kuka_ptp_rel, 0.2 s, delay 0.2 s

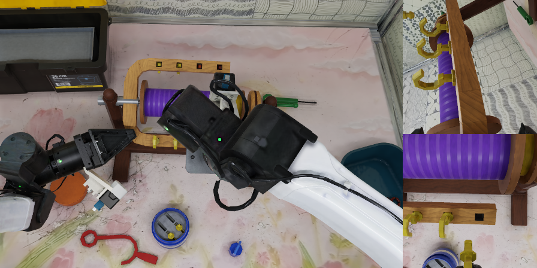R joints 53 92 99 -78 21 51, 253 -62 253, 46 4 -89, -1 -100 -5, 5. L joints -13 92 23 70 54 116, 309 96 177, 40 -92 2, 40 15 -91, 66. Camera -3 -11 843, 43 -4 -90, -1 -100 4

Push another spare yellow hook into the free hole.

R: PTP_REL {A1 0.15, A2 -0.08, A3 -0.15, A4 0.22, A5 0.25, A6 0.23}
R: GRIP(0.0)
L: GRIP(66.2)
